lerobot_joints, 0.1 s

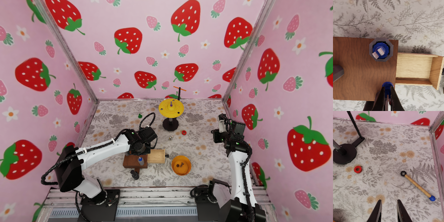R joints -17 55 46 -35 -17 -16, 290 -347 207, 75 7 -66, 10 -100 0, 23. L joints -52 92 68 -58 -12 -52, 221 83 119, 26 1 -96, 2 -100 0, 9. Camera -126 -56 898, 64 0 -77, -1 -100 -1
{"right_j1.pos": -17.3, "right_j2.pos": 55.1, "right_j3.pos": 46.3, "right_j4.pos": -35.2, "right_j5.pos": -17.2, "right_j6.pos": -16.3, "right_grip.pos": 25, "left_j1.pos": -51.6, "left_j2.pos": 91.7, "left_j3.pos": 68.1, "left_j4.pos": -57.6, "left_j5.pos": -12.4, "left_j6.pos": -52.0, "left_grip.pos": 9}

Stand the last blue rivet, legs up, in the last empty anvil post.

{"right_j1.pos": -17.3, "right_j2.pos": 55.1, "right_j3.pos": 46.3, "right_j4.pos": -35.2, "right_j5.pos": -17.2, "right_j6.pos": -16.3, "right_grip.pos": 25, "left_j1.pos": -46.0, "left_j2.pos": 84.0, "left_j3.pos": 64.7, "left_j4.pos": -60.5, "left_j5.pos": -11.0, "left_j6.pos": -45.5, "left_grip.pos": 6}
